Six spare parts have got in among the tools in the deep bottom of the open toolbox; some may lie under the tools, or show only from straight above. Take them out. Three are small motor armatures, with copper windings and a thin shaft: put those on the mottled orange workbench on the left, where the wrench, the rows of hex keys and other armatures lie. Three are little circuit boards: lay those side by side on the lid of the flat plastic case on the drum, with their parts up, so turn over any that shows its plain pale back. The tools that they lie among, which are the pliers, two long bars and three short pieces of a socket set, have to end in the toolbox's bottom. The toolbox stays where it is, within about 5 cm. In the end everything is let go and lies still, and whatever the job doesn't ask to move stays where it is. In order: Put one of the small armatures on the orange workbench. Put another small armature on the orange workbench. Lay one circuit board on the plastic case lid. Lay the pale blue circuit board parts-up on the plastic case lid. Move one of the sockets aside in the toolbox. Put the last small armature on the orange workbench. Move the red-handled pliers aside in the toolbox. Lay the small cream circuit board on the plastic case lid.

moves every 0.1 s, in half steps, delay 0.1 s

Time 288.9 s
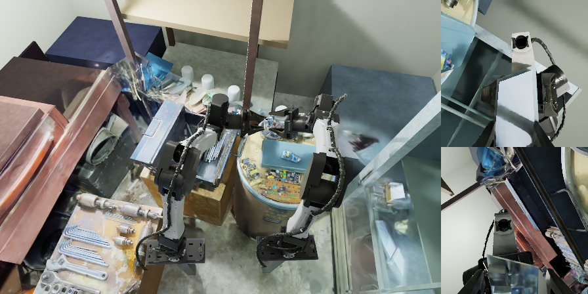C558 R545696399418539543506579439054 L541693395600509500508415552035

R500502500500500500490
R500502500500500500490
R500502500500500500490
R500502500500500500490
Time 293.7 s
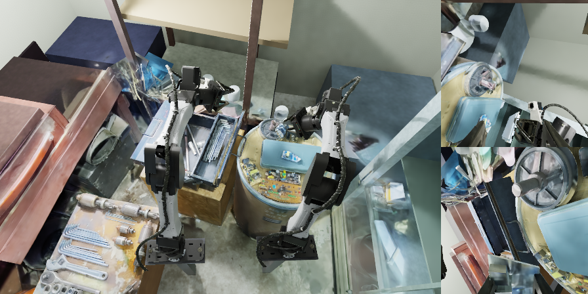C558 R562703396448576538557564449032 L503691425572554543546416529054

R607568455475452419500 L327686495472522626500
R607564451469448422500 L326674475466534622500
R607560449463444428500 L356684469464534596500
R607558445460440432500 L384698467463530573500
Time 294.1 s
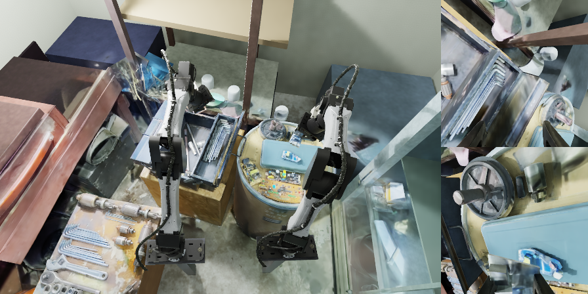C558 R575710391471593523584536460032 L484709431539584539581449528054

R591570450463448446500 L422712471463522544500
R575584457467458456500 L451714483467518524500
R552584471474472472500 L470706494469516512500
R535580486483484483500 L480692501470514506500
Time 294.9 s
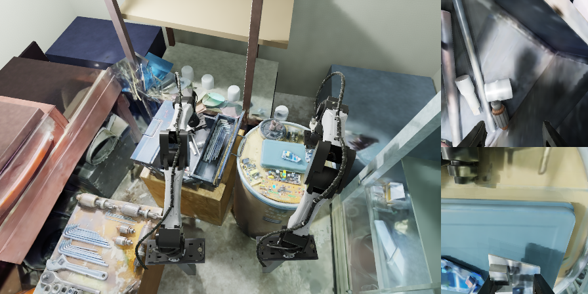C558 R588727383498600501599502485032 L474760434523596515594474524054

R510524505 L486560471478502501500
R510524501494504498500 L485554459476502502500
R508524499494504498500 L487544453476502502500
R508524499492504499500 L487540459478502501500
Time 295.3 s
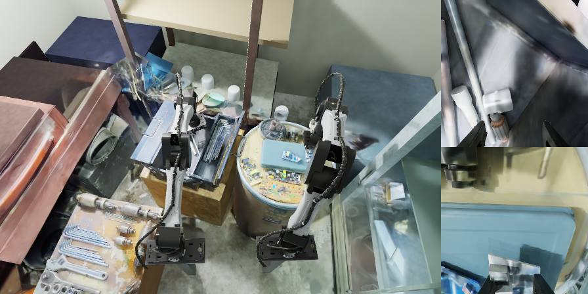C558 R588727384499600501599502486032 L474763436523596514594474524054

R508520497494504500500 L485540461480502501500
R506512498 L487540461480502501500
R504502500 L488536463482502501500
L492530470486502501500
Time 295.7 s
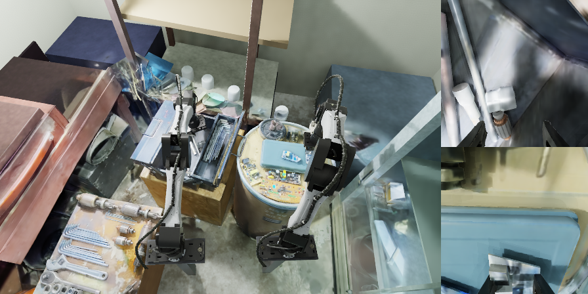C558 R590730383499600498599501485032 L473765433522597510594476525054

L497520480490502501500
L501508490
hold
L502492506
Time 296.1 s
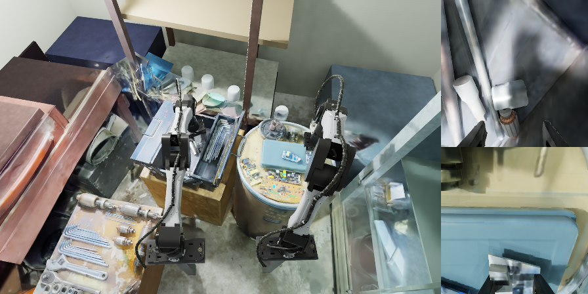C558 R590730383499600498599501484032 L472769430522597504594478526054

L503490508
L503490508
L503490508
L502492506
L502496502
hold
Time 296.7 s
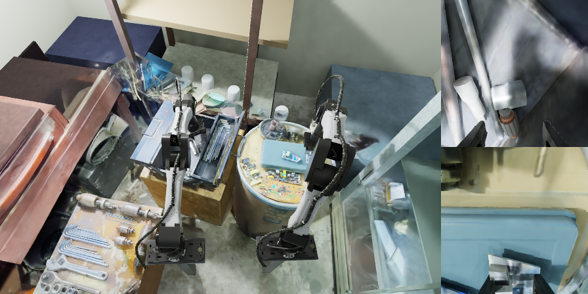C558 R590730383499600498599501484032 L472768431522597505594477525054

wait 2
R500492500500500500516 L500518500498496500500
R500486500500500500516 L498536504496492500500
R500474500500500500511 L500548504496490500500
R500466500 L504560500494488498500
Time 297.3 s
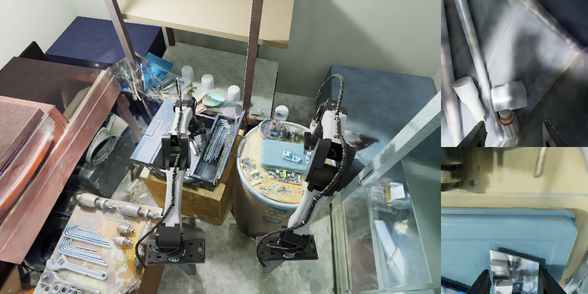C558 R590729384499600499599501484047 L472770432522597506594477526054

R498450498 L505556492492490499500
R498438494 L506548496494492498500
R499410480500498500500 L506544496492492499500
R500388466502496500500 L506542496490494501500
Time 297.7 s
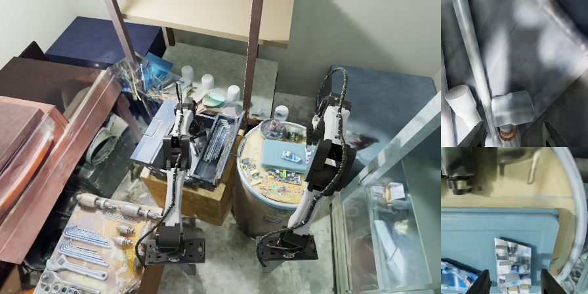C558 R590720386500600502599500484047 L472776431522597504593478530054

R506378433512490497500 L506530496492494501500
R514364407524484494500 L505520484490496501500
R515362383533480488500 L505514480488496501500
R508372377535474486500 L505510486492498501500
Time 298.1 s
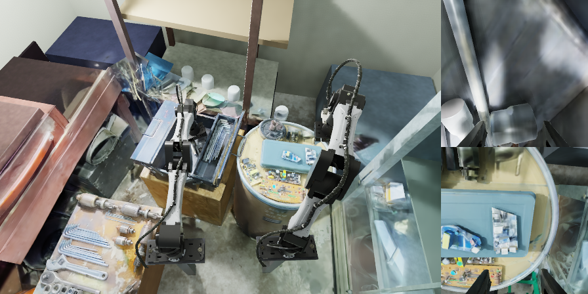C558 R594704378503599510599498486047 L472778432522597504592478532054

R498396378533468480500 L505512490494498500500
R497412384532466474500 L505514490494498500500
R493432390528466470500 L505516490
R490440400528466468500 L506510494
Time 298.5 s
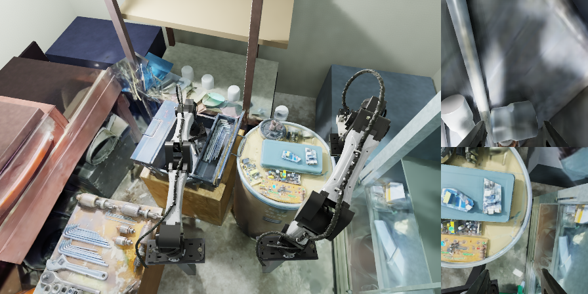C558 R596683354515594532599486494047 L473779431522598502592479533054

R490464442519472477500
R493484480509478487500 L500496504
R495502508504482496500 L498498504
R499508514500488500500
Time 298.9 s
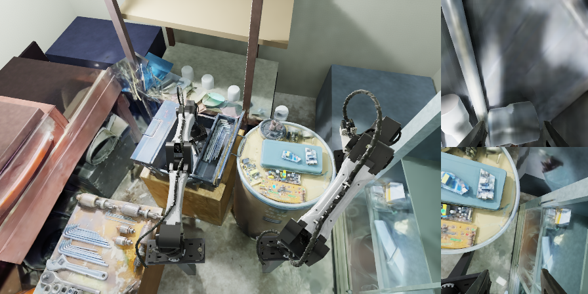C558 R595678345522589539597476500047 L473779430522598501592479534054

R499504512502490500500
R499500512504492500500
R499500510504494500500
R500500506
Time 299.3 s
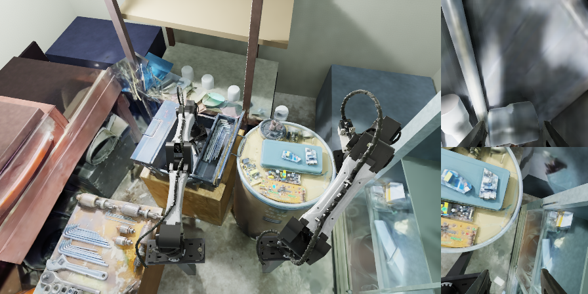C558 R595679346520589540597477504047 L473779430522598501592479534054

hold
hold
L498500502500500500494
L498500502500500500494
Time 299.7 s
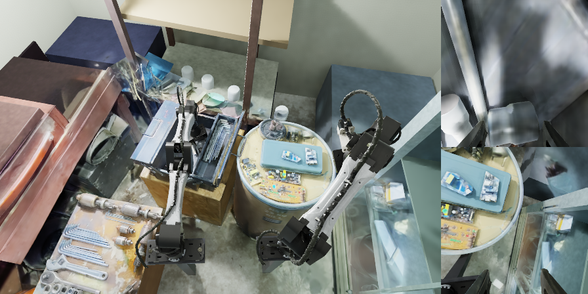C558 R594679346520589541597476505047 L473779431522598501592479534053

L498500502500500500488
L498500502500500500488
L498500500500500500488
L500500500500500500488
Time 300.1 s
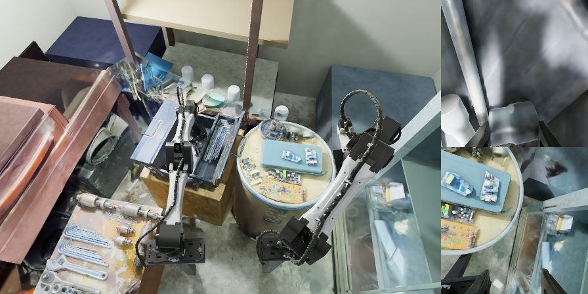C558 R594679346519589541597476505047 L473779431522598501592479534044

L500500500500500500494
L500500500500500500494
L500500500500500500494
L500500500500500500504
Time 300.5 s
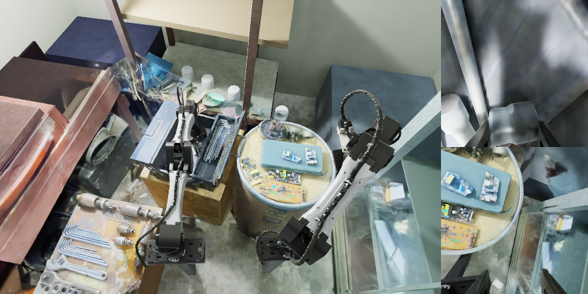C558 R594679346519589541597476505047 L473779431522598501592479534044

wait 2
L500488500502498498500
L502476498504496494500
L504452500499492490500
L506454496507492490500
L506432494511486485500
L512416499515470483500
L520406531525452482500
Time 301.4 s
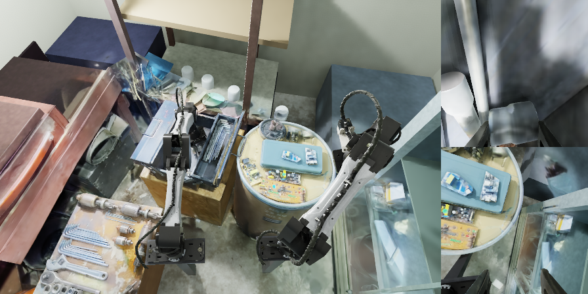C558 R594679346520589541597476505047 L473778423525597496589479540044

L523414553527438484500
L526416554525430486500
L528424558519428487500
L528436556515426487500
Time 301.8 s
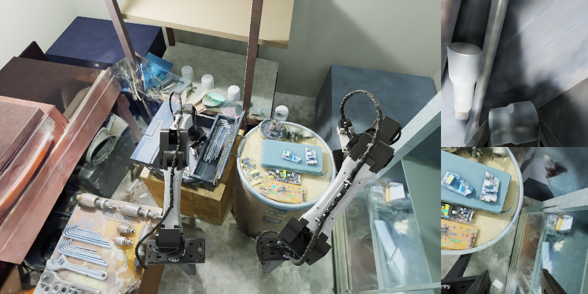C558 R594679346520589541597476505047 L474775424527596507575475562044

L530448556509428485500
L527454552503428486500
L524468557497432484500
L524484559493436482500
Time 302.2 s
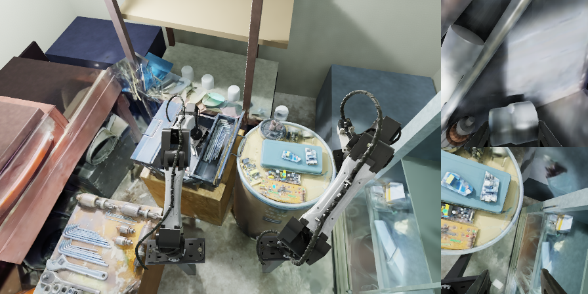C558 R594679346520589541597476505047 L477774429527595515545474585044

L521506549491452485500
L521526519485468487500
L520528501483482489500
L522516499487490491500
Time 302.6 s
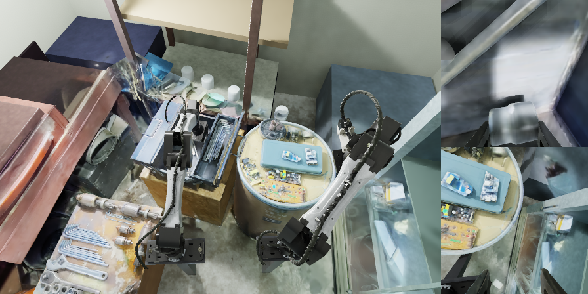C558 R594679346520589541597476505047 L478779436528595517525476594044

L520494505494496492500
L518492499496498494500
L516492495
L516492493
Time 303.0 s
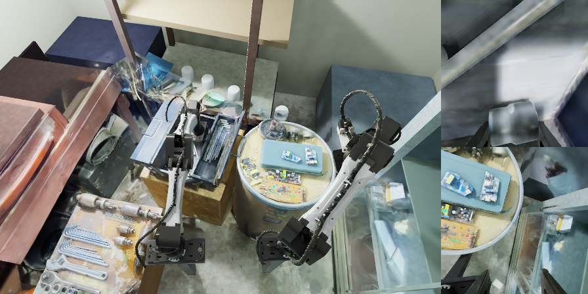C558 R594679346520589541597476505047 L479780437529594516523477595044

L516492495
L516492495
L514492495
L510492499
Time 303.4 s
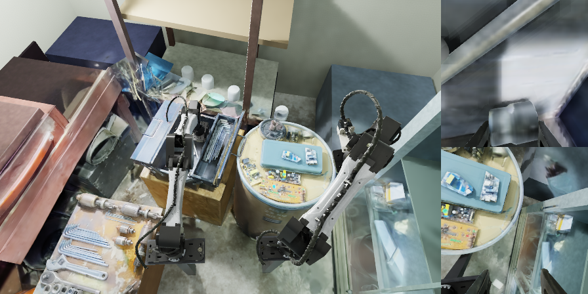C558 R594679346520589541597476505047 L480780436530594515523478595044

L504492502
L498492502
L498494504
L496494504
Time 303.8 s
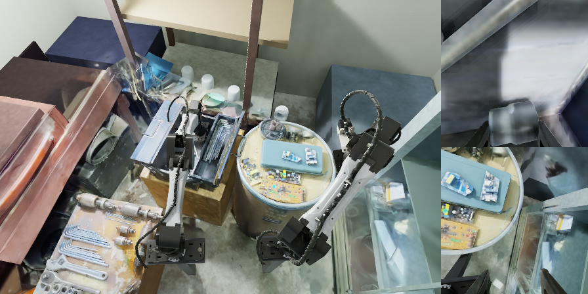C558 R594679346520589541597476505047 L481780436531594514523479595044

L496492506
L496492506
L496492504
L498492504
L498492504
L500494504
L500492504
L500492504
L498494504
L500494504
L500494504
L500494504
L498494504
L498488502502500500514
L496484502502500500514
L494476498502500502510
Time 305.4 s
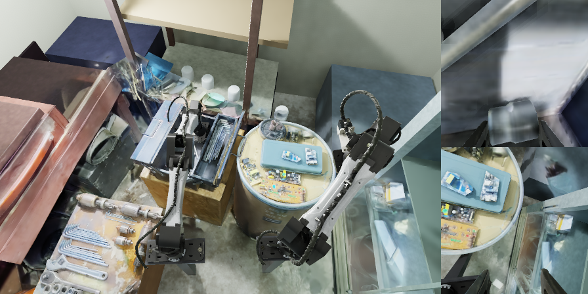C558 R594679346520589541597476505047 L481778436531594515523477595057

L492478495
L487476483503506508500
L483474477507510514500
L480466473515514519500
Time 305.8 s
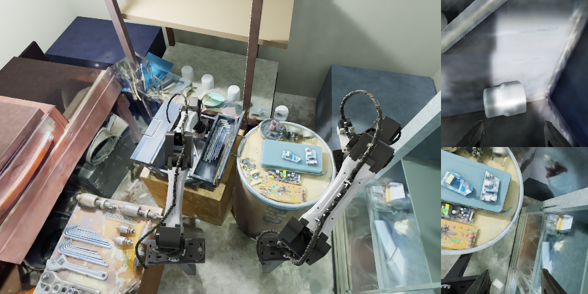C558 R594679346520589541597476505047 L481772434531594516524476594057

L481456483523518523500
L479456491528520524500
L480462497528522526500
L482474495524526525500
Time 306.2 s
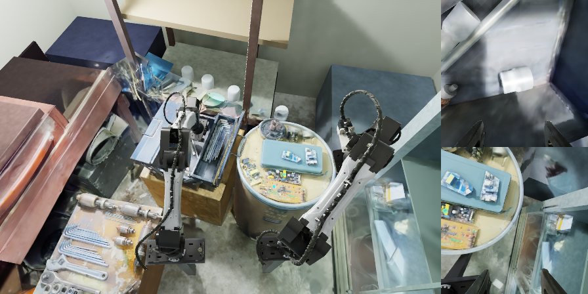C558 R594679346520589541597476505047 L478762430526593525533467589057

L479482489520530525500
L477484485518536525500
L473484482516540525500
L469488482512552523500
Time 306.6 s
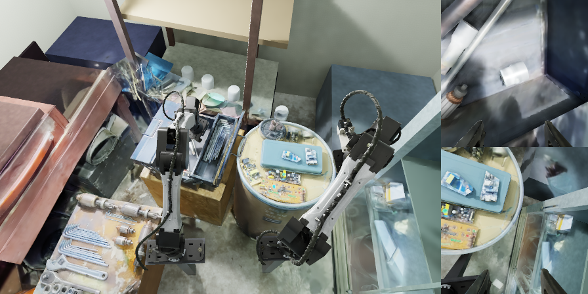C558 R594679346520589541597476505047 L477757428523593529546463580057

L465494480509564521500
L464514476499574520500
L462530464489580519500
L474544464481580511500
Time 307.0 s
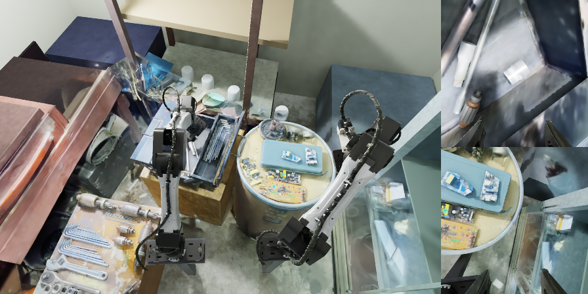C558 R594679346520589541597476505047 L473752426523593529573464558057

L484566463474578506500
L489598453464570498500
L492614438456562495500
L492610438453554489500
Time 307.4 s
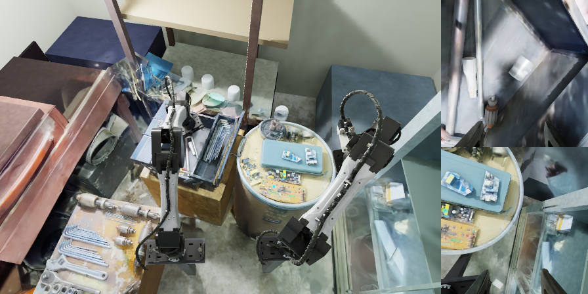C558 R594679346520589541597476505047 L471755427529594515589467532057

L494600438453550487500
L496578442461536488500
L498562440467524492500
L500546438470514496500
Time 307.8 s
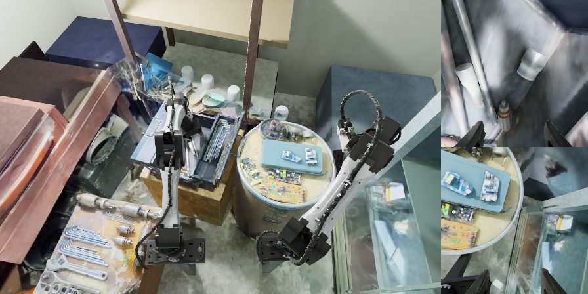C558 R594679346520589541597476505047 L470763425535594499592466519057

L499540456478508497500
L498544466482506499500
L498550466482504499500
L498546470484502499500
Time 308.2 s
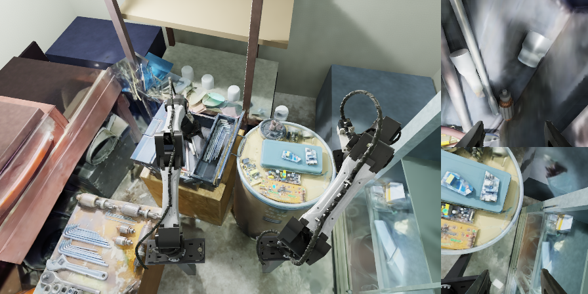C558 R594679346520589541597476505047 L471764422535593494592466517057

L497532480488500499500
L497516490
hold
L500496504
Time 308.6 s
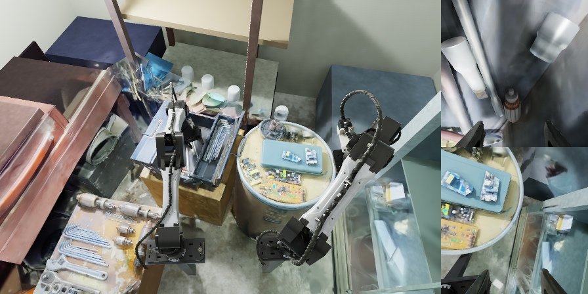C558 R594679346520589541597476505047 L470769419536593488592467519057

L500494506
L502496504
hold
hold
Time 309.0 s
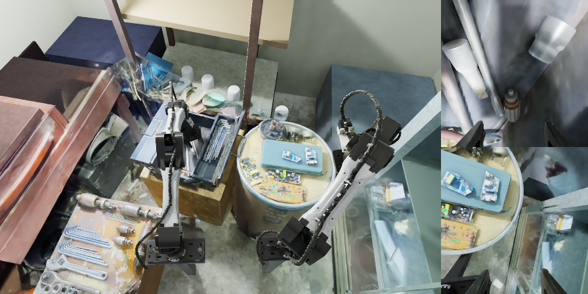C558 R594679346520589541597476505047 L470768419536593489592466519057

hold
L504524498500500500494
L510548495500500500494
L514562495500500500488
L516562503502500502488
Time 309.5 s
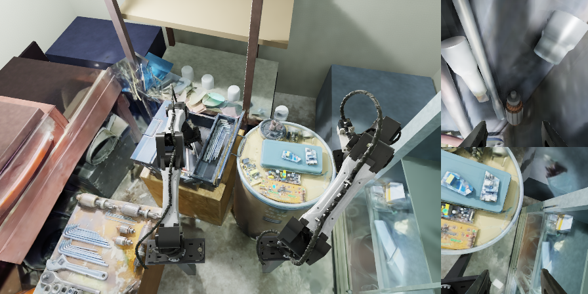C558 R594679346520589541597476505047 L470772418536592487592467519050

L519552509504500502488
L520546505504500502488
L520540501502500500488
L518534501502500500488
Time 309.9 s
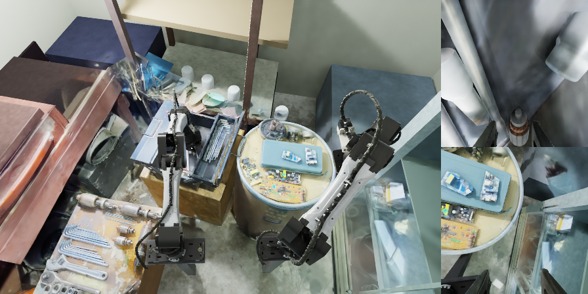C558 R594679346520589541597476505047 L472779417536592487592467519029

L512522505502500500488
L510518501500500502491
L510516499
L510512501
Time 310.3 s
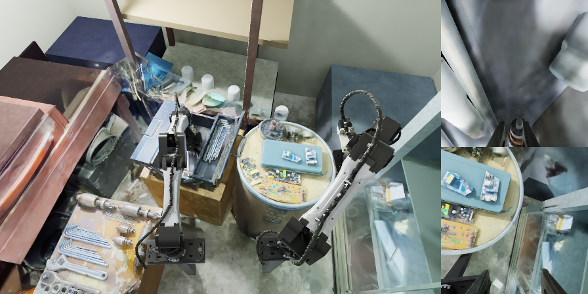C558 R594679346520589541597476505047 L472781418536592488592466519017

L510508503
L508506503
L506504504
L502502504
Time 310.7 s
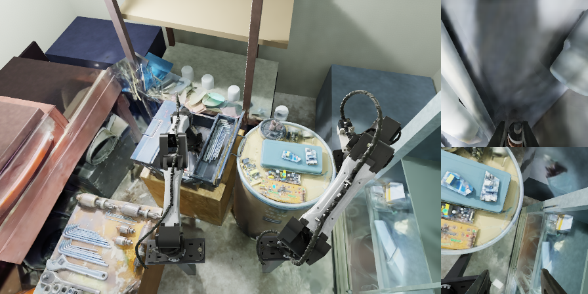C558 R594679346520589541597476505047 L474782417536592488592467519017

L498502504
L496502502
L496502500
hold
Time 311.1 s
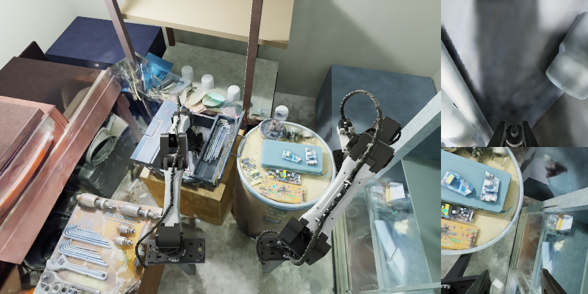C558 R594679346520589541597476505047 L474782418536593488592467519017

hold
L498500498500500500492
L498500498500500500492
L498500498500500500490
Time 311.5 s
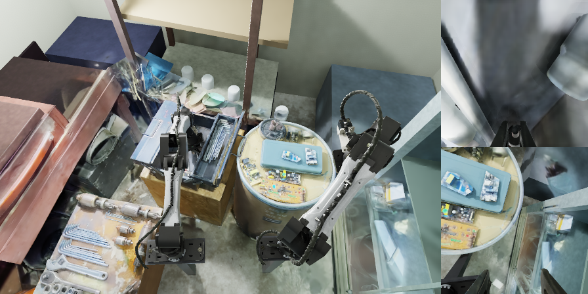C558 R594679346520589541597476505047 L474782418535593489593467519011

L500500498500500500492
L498500496500500500494
L500500496500500500495
L498500496500500500495
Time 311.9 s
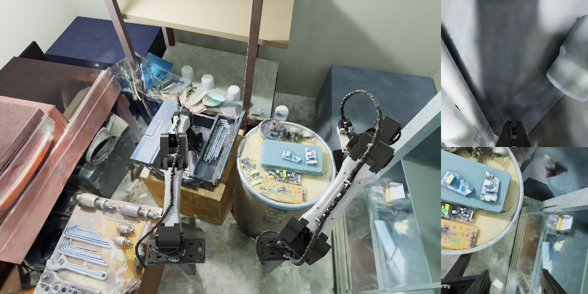C558 R594679346520589541597476505047 L474782418536593489592467519007

hold
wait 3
L492488501
L486478505
L482464507500504502494
